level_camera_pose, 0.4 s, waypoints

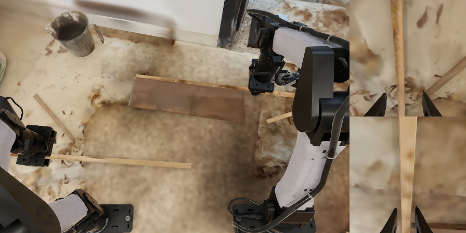R 221 698 385, 1 100 -1, -16 -1 -99, 22. L -380 664 183, -8 99 10, 8 -9 99, 47. Camera 704, -4 92 39, 100 5 0
R555675346501600499484499401022 L405666296492599510508491599047

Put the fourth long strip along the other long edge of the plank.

R556673347500600501483501401046 L405668295494600507508494599046
